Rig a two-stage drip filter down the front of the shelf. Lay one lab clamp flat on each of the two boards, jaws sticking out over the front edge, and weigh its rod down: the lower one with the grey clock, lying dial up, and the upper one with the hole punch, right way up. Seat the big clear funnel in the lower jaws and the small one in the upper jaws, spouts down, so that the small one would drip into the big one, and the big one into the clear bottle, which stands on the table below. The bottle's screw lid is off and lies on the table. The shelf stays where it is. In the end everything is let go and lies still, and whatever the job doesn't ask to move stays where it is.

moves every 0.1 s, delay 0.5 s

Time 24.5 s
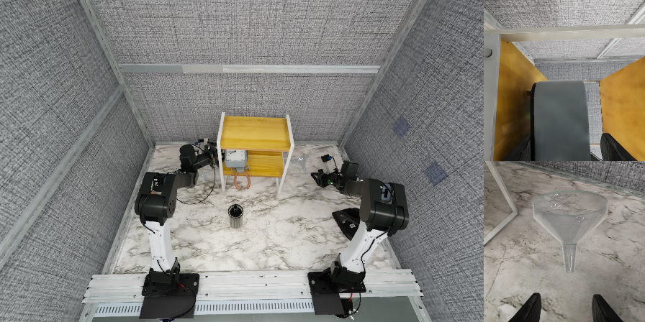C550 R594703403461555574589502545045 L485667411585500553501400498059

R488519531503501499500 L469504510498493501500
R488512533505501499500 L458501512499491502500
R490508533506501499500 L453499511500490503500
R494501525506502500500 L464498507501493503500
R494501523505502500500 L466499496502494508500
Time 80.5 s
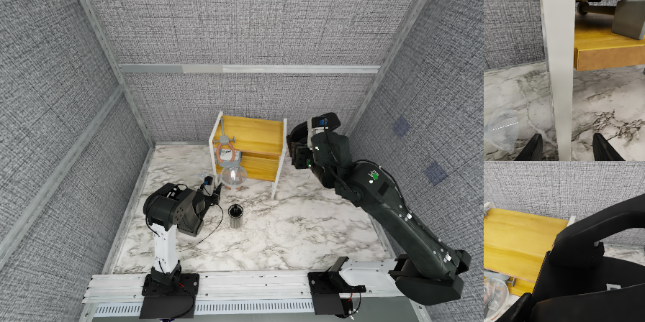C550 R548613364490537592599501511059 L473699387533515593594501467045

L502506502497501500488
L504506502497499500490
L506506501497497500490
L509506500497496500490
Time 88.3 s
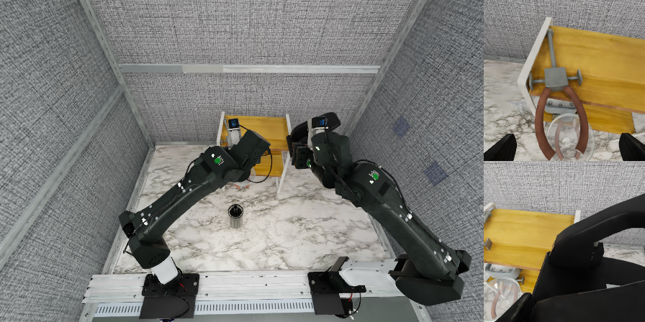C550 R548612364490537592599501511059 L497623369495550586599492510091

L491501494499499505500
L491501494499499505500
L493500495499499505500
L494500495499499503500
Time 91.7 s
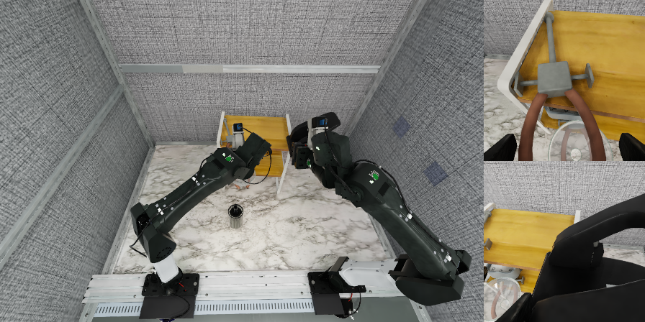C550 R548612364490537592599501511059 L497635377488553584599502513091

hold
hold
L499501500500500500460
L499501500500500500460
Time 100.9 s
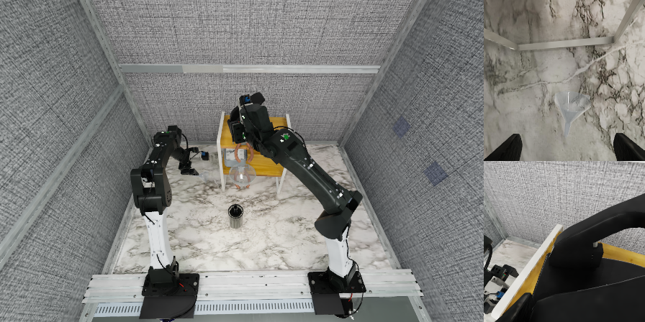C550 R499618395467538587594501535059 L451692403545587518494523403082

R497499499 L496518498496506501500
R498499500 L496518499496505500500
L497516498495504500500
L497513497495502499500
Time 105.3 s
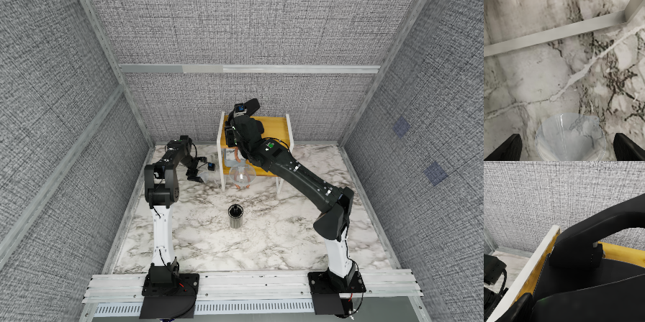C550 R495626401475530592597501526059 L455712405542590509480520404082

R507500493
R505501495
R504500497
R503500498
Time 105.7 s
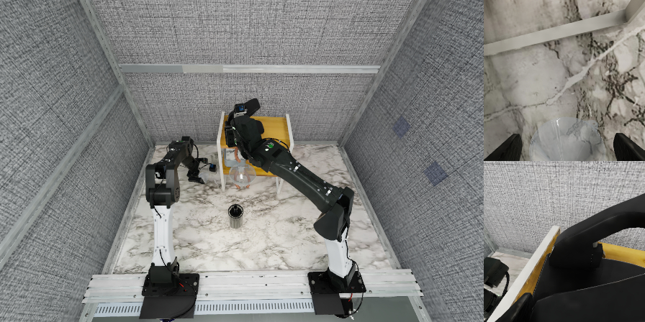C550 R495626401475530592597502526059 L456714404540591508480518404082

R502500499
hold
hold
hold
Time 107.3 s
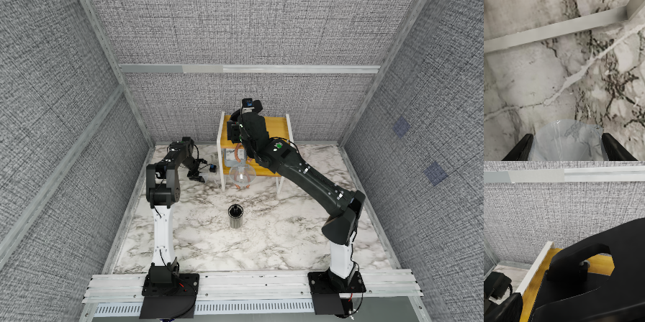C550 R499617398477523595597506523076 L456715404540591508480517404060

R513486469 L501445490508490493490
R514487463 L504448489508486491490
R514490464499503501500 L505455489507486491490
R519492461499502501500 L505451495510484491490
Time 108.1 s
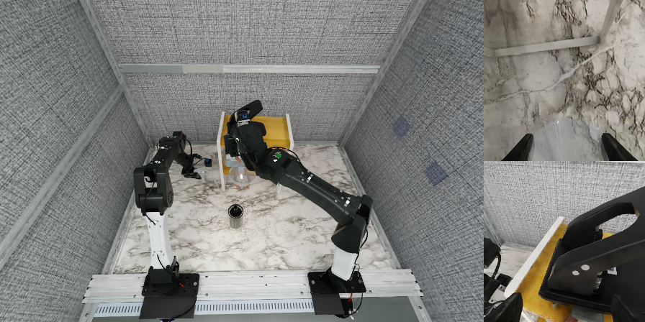C550 R497622385473529592596501528076 L454697397544589513491519402060

R529510463502497504500 L507451496511483490490
R524509465503497505500 L509449492511484489490
R520510466504496505500 L511447491512484488490
R516512471503497504500 L511450491512486489490
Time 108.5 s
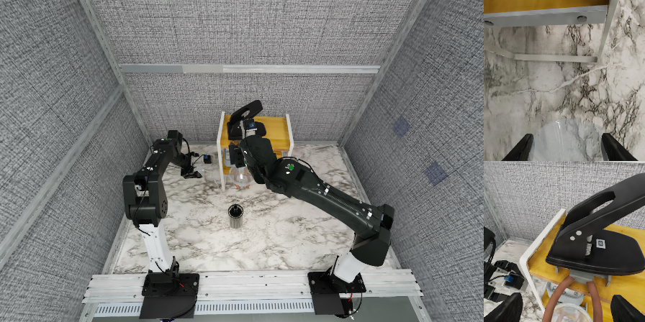C550 R502621373471529591595501530076 L455686393548584525507524403060

R511518476503498502500 L514450489512488488490
R506523480504499500500 L516450487512489487490
R504528482504500498500 L516452485512490487490
R501531485504501497500 L517451483512491487490
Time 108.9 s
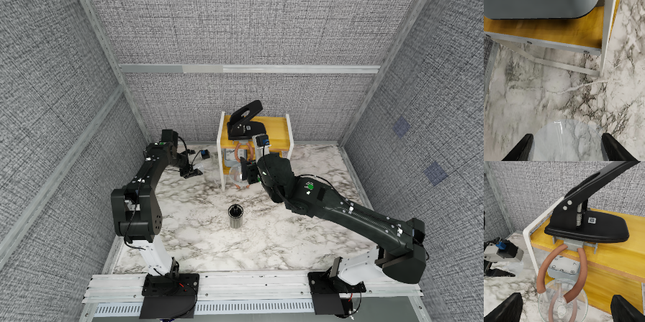C550 R509624362467528590594502534076 L456676389549579537523528407060

R499531488505502497500 L517450482513492487490
R497532489505503497500 L518451480513492487490
R500522494504503499500 L513461487511494490490
R498522495504503499500 L512461487511494490490
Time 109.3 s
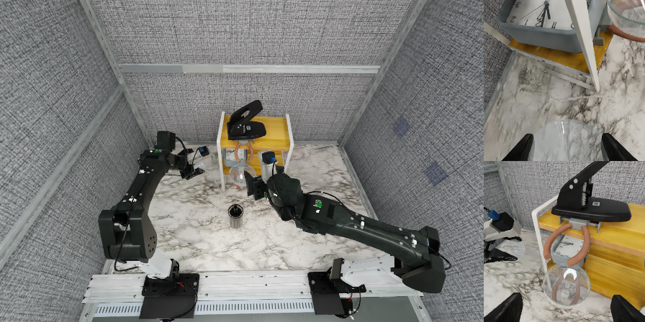C550 R512632351461525589592502540076 L460664382552570549540531414060

R496528495504503497500 L512460487511494489490
R493539491504503495500 L515458480512494488490
R496533493503503495500 L511460486512494490490
R497531494503503496500 L509458486513493490490
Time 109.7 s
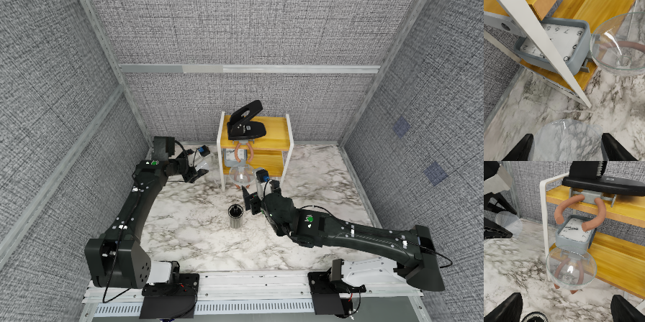C550 R510643346461525589591495541076 L466653374555560557549532419060

R498530495503503498500 L509458486512492489490
R496538492503503498500 L512457481512491488490
R498533494502502497500 L508460486512492490490
R498532494 L507458487513491490490
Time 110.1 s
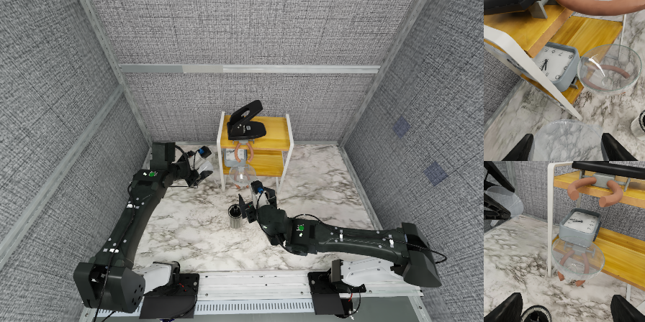C550 R507652344462524589591490541076 L471645367559552561554531422060

R499531494501503502500 L507458487512490489490
R497539492500503503500 L510455482513490487490
R500532494499503502500 L504460488512490489490
R501531495498503505507 L502459493512488488490
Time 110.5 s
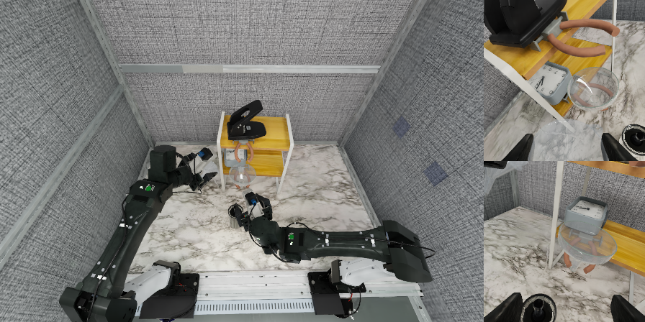C550 R505663341463523590590485541076 L476637360562543566559530425060

R501532494498503509507 L504460495511487487490
R500542492497503509500 L509457493512486485490
R501548490495502509500 L507455496513484483490
R500545491495502511500 L504454502513481482490
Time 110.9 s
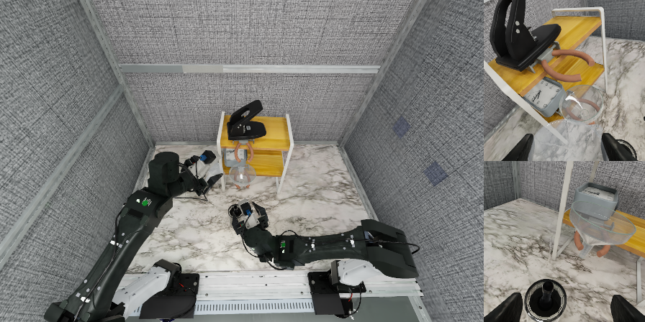C550 R502673338463524590590483541076 L481629352564534569563529428060

R500541492495503513500 L502457507513480481490
R502527495496503511500 L506459516512476479490
R505513497498503508500 L510460524512473477490
R506501500499503507500 L511464531511472477490
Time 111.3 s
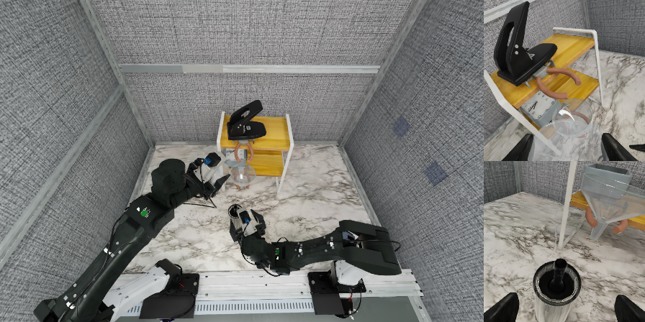C550 R500685336463524590590487541083 L488623347563526573568527432060

R507501500500503504500 L506466532510473477490
R508504500 L499464527510475477490
R508506500 L490459515510481478490
R508506500 L490458511510484479490
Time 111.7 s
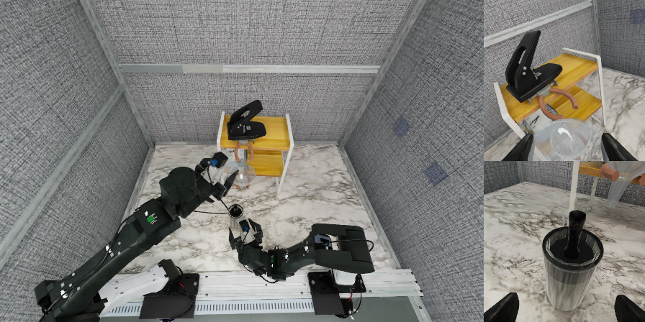C550 R499697334461526588591495542083 L494617346557514581578524442060

R505505500 L491458509509486481490
R503503500 L495461508509488482490
R501502500 L496465507508489483490
L494467505507490484490
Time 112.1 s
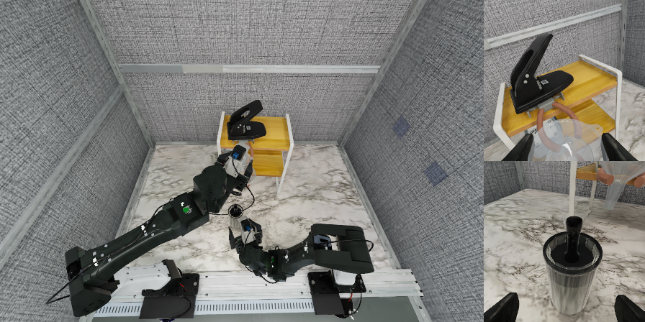C550 R499696334461524589591500540083 L503618356541508591589519459060

L494467504507490485490
L493467504507491485490
L494468504507491485490
L492471502506493487490
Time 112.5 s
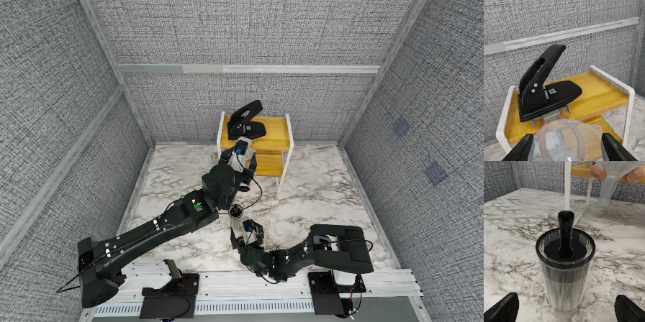C550 R500697334462524589592500539083 L505615360532502595594513468060

L491471499506494488490
L490472497506495489490
L490472497506496489490
L491473497505496490490
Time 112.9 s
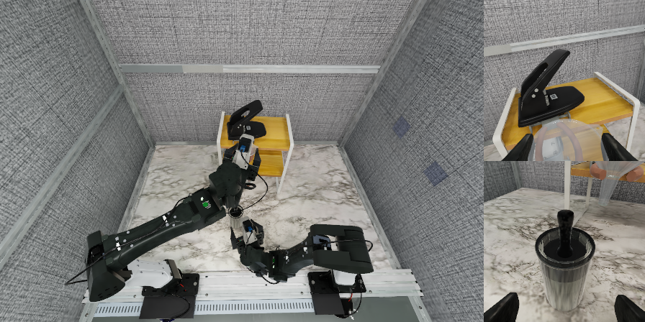C550 R500697334462524590592500539083 L506614362526499596596510474060

L491475497505496490490
L492478497505497491490
L494486498503498494490
L496493499501499497490
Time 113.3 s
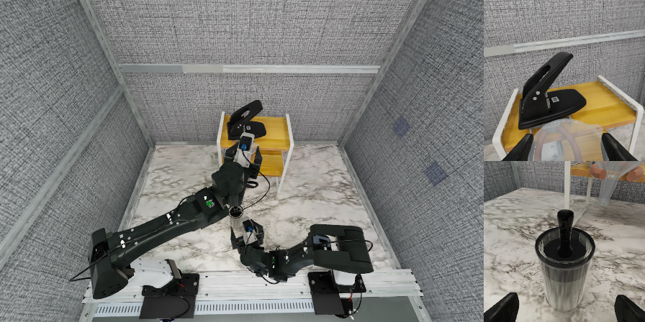C550 R501697334462524590592500539083 L507613363524497597597508476060

L498496499
L499498499
hold
hold
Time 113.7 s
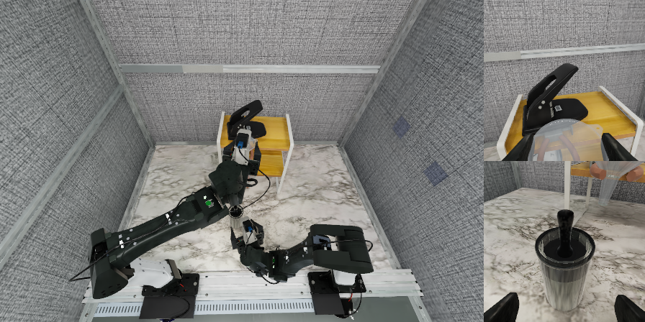C550 R501697334462524590592500539083 L505608363521492598598502479060

hold
R498507504501500501500 L500500509
R495513507503500501500 L500500519
R493517511505501502500 L501501528
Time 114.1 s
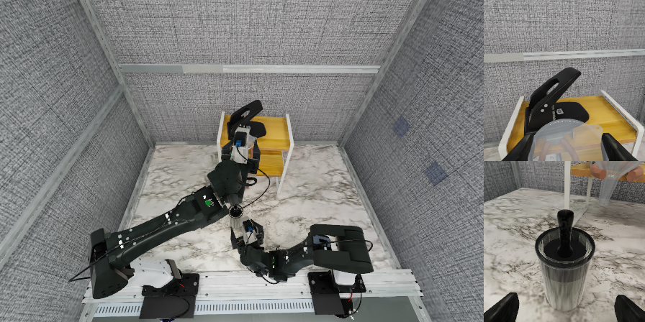C550 R501697334462524590592500539083 L505607363520491598598500480060

R492513513506501505500 L504506534
R491506516507501508500 L508516530499502503490
R489501517508501510500 L509521525499503503490
R487496517507501511500 L508527516499503502490
R485493516506501511500 L507535511
R486489515505500510500 L506543508499501502490
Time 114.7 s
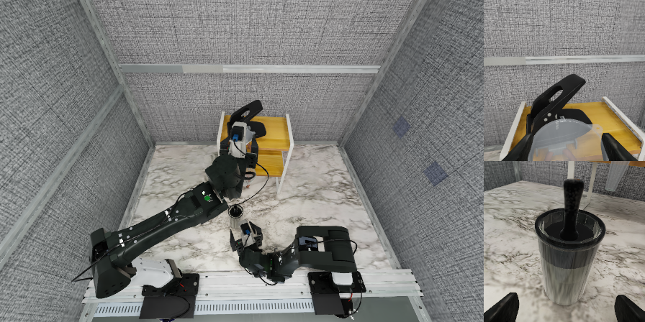C550 R500705334463524590592495540083 L503604367518489598598498481060

R488490514503500508500 L505544507
R491491511502499506500 L503531507
R491493511501499505500 L503527506
R491496510501498504500 L502525506
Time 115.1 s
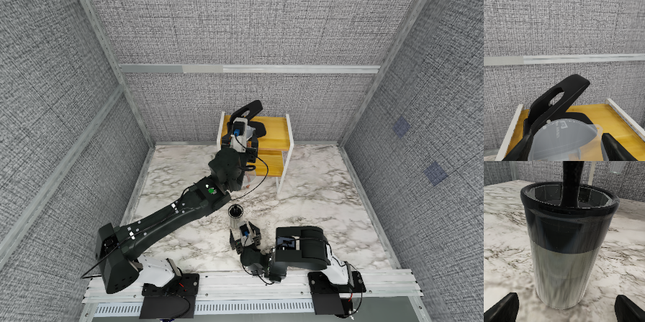C550 R499711338464519591592493538083 L504607372519489598598498480060

R491497510501498504500 L502528506
R491498511501498504500 L502529507498500503490
R491497511501498504500 L503526507498500503490
R490496511501499504500 L502525508499500503490
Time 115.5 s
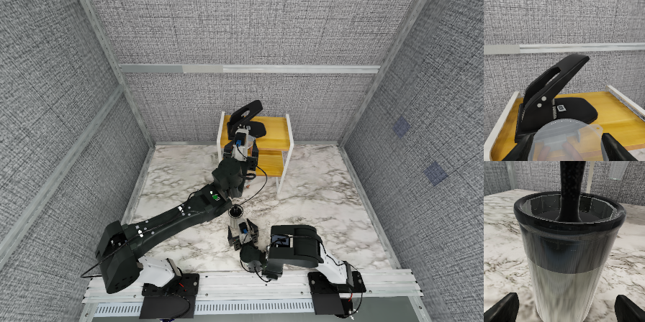C550 R497711341464515592593496536083 L505616373520490597598499480060

R492495508501499504500 L502526508499500503490
R492494506501498504500 L502527508498500503490
R494495504500498503500 L502526508498500503490
R495495504500499503500 L501523507498500503490
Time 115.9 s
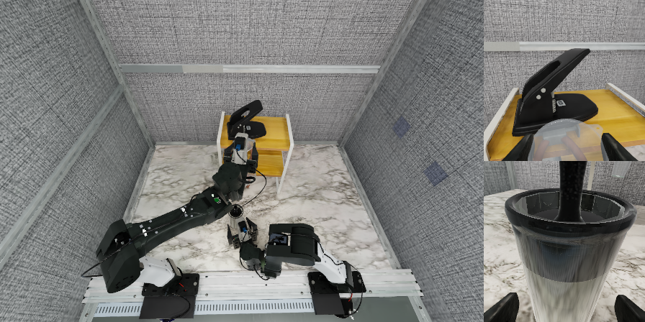C550 R497712343464514592593496537083 L505620373520489597598498480060

R495495505500499503500 L500521507498500503490
R495495505500499503500 L500519507498500503490
R495495504501499503500 L501518506498500503490
R496496502 L501519506498500504490
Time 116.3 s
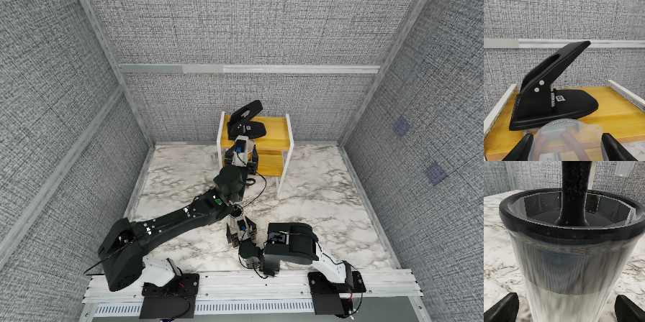C550 R496712344464514592593497537083 L505623374520489597598498480060

R498497500 L501519506498500504490
L501517506498500504490
L501509503
hold
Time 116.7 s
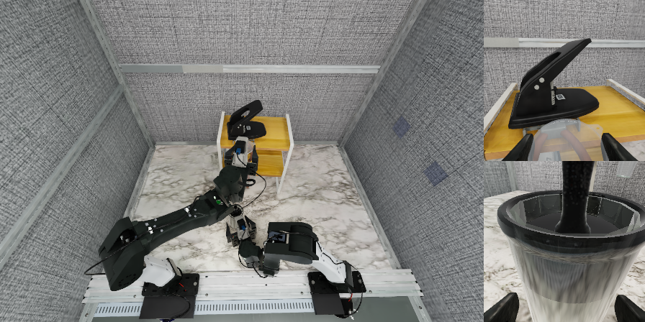C550 R495712345464514592593498537083 L505624374520488597598497480060

hold
hold
hold
R500500500499500500460 L500502500499500501521
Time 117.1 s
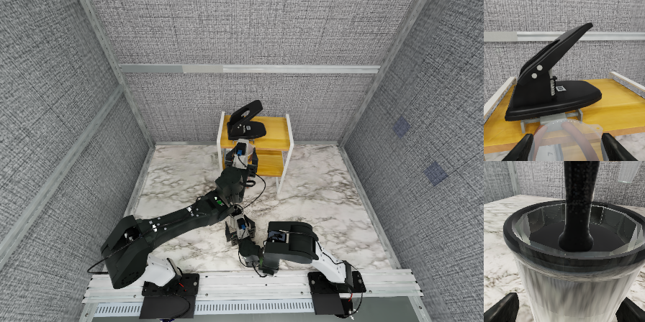C550 R494711345462512592593500538083 L505628375520490598598499480060

R501500500499500500460 L500502500499500501521
R500501500499500500460 L500502500499500501519
R500501500500500499460
R500501500500500499460
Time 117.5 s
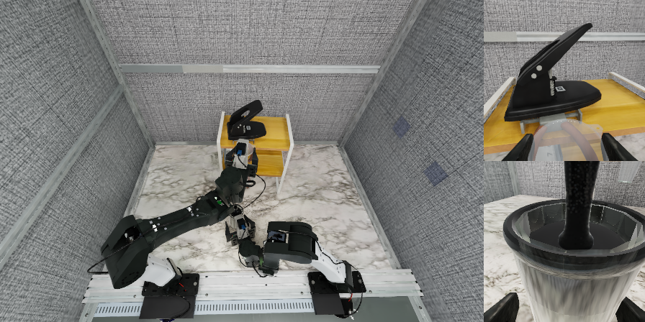C550 R494711345462512592593499538083 L506628375520490597598499480060

R500500500499500500460
R491498497500498500490 L497493490
R483496494500497500490 L495485480
R477494493500496499490 L492484466
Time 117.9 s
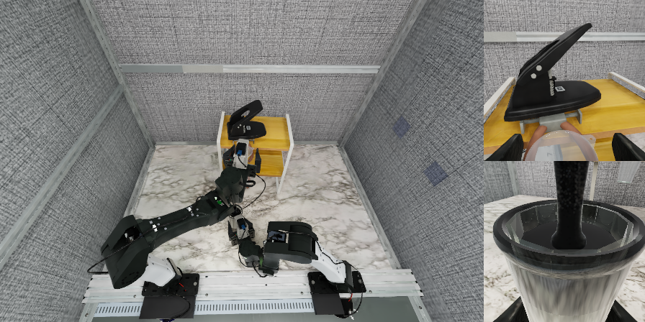C550 R494711345463512592593499538061 L506628375520490597598499479079

R476493492500496500490 L488485455
R477492490500495500490 L487492453500499499500
R475491488500495501490 L486509464494500504500
R472490488500494501490 L487522474488502508500
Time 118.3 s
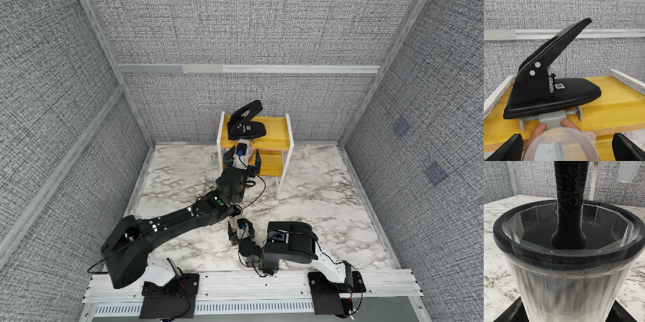C550 R494711346463512592593499538061 L506629375521492598598501479079

R470490487500494502490 L487535482483504512500
R470490488501494503490 L491545484480506514500
R472492489501495503490 L492550485477507515500
R474495490501496503490 L492552485476508516500
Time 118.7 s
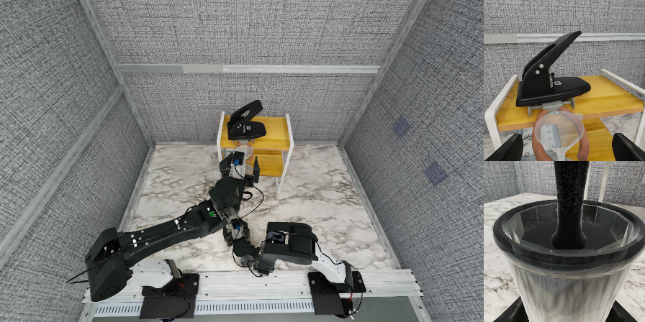C550 R488711345460514591591498540061 L504626362523492597597501477079

R476498490501496502490 L489548485476509515500
R476499489501496502490 L484540486476508513500
R476498489501496503490 L480531487476508511500
R476498489501496503490 L479525487477508510500
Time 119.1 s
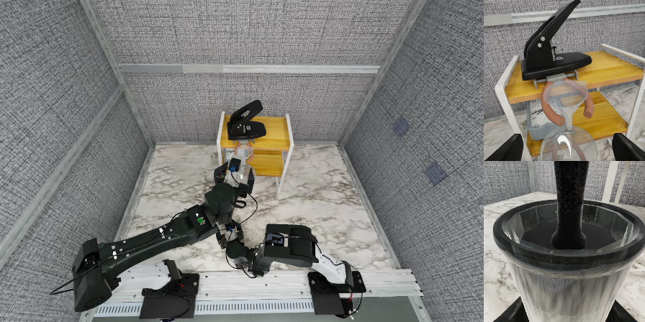C550 R480710342455514588589498545061 L500634357526508596596508473079

R476499489501495502490 L476522487477508510500
R476501489501495501490 L474521486476508510500
R482501491501496501490 L472519486476509510500
R488501492501497500490 L472518485476510511500
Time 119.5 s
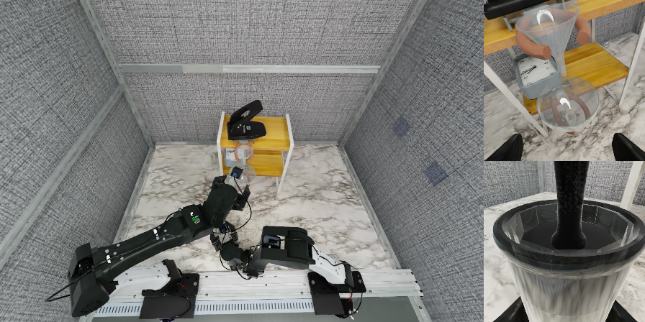C550 R475710340453515587588498548061 L497650354530534589591518463079

R494501493 L473520484476510512500
R495501493 L474522484475511512500
R495501493 L476520482475511512500
R495501493 L477517481476511512500
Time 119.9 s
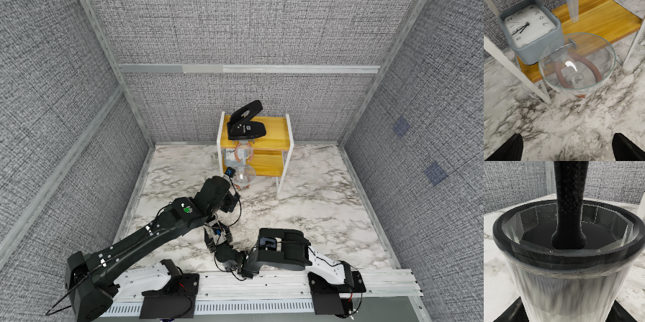C550 R468711338450513585586500551061 L487661352528561574587518453079

R495501494 L482513478476510512483
R496501496 L484511476476509512483
R498501498 L490505480483507508491
L491504480484506508483
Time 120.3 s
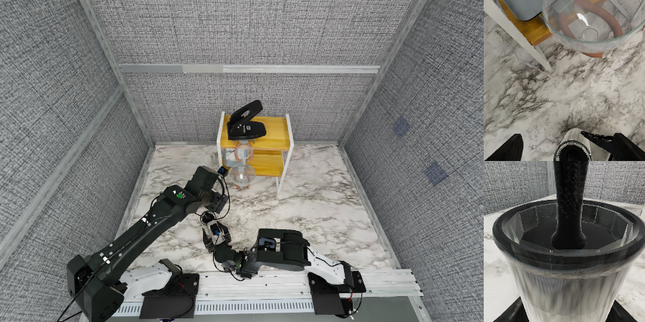C550 R467711338449513585586500551061 L477668350522581555582515445079

L492502480485505508484
L493501483486504508492
L495499486490502506500
L495498486491502505483
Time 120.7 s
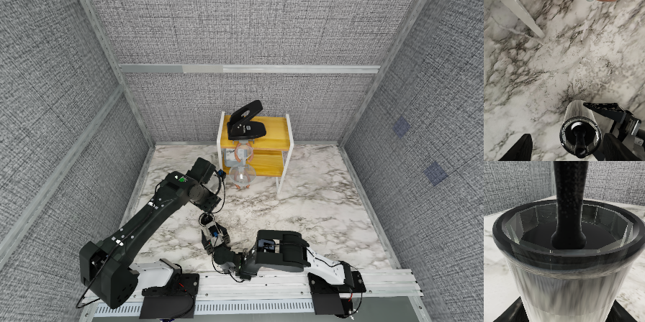C550 R466711337448513584585499552061 L471674346515594532576510436063

L496497488491502505483
L497498488491502505492
L497499487490503505500
L496498486490503505500
